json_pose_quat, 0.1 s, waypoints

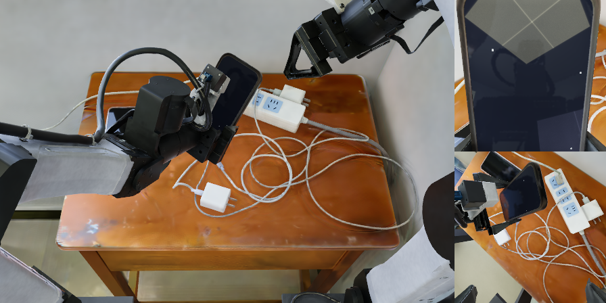R 303 -141 277, 22 42 -88, 62 -76 -20, 91. L 339 -1 99, 69 -50 -51, -62 -78 -7, 85. Camera -114 -1 699, 54 -3 -84, -2 -100 3
{"right": {"position": [0.303, -0.141, 0.277], "rotation": [0.169, -0.921, -0.304, -0.174], "gripper": 0.091}, "left": {"position": [0.339, -0.001, 0.099], "rotation": [0.133, 0.816, -0.302, 0.475], "gripper": 0.085}}

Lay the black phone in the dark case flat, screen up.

{"right": {"position": [0.304, -0.140, 0.275], "rotation": [0.159, -0.925, -0.303, -0.168], "gripper": 0.092}, "left": {"position": [0.339, 0.048, 0.113], "rotation": [0.088, 0.829, -0.338, 0.438], "gripper": 0.075}}
